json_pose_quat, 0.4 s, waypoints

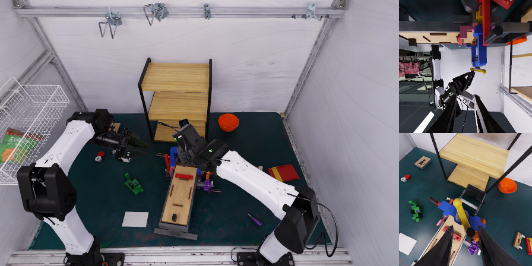R 327 -34 245, 68 21 -70, 35 -93 7, 44. L 319 131 258, -6 -92 -39, 99 -9 5, 31. Camera -139 -67 873, 66 0 -75, -1 -100 0
{"right": {"position": [0.327, -0.034, 0.245], "rotation": [0.038, -0.905, -0.179, -0.384], "gripper": 0.044}, "left": {"position": [0.319, 0.131, 0.258], "rotation": [0.389, 0.624, 0.552, -0.394], "gripper": 0.031}}

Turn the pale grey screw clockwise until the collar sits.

{"right": {"position": [0.298, -0.039, 0.273], "rotation": [0.044, -0.904, -0.179, -0.386], "gripper": 0.045}, "left": {"position": [0.318, 0.131, 0.258], "gripper": 0.032}}
